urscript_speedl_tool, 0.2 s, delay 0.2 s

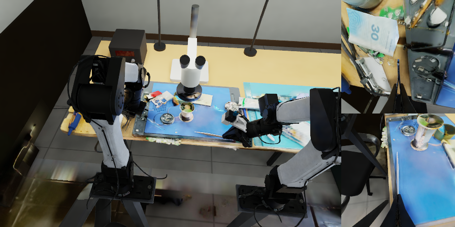R 210 703 436, -72 67 15, 22 1 98, 2. L -164 706 523, -23 97 0, 94 22 -26, 9. Camera 722, 0 79 61, 100 0 0

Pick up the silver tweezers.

speedl(in_tool([0.126, 0.179, 0.003, 0.32, 0.07, -0.98]), a=5) # right
rq_move(255) # right
speedl(in_tool([0.002, 0.000, -0.002, 0.00, 0.00, 0.00]), a=5) # left
rq_move(255) # left
